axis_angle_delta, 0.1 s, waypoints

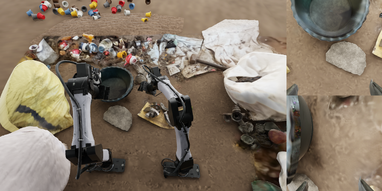R 470 37 94, 26 53 -81, 9 -84 -53, 62. L 280 253 306, 47 0 -88, 1 -100 1, 92. Camera -164 -3 964, 56 3 -82, 7 -100 0

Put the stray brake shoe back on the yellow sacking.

right position: -1.9 -2.1 4.0; rotation: -0.17 -0.51 0.84 11.5; gripper: 5.6
left position: 0.0 0.0 0.0; rotation: 0.06 -0.95 -0.29 0.1
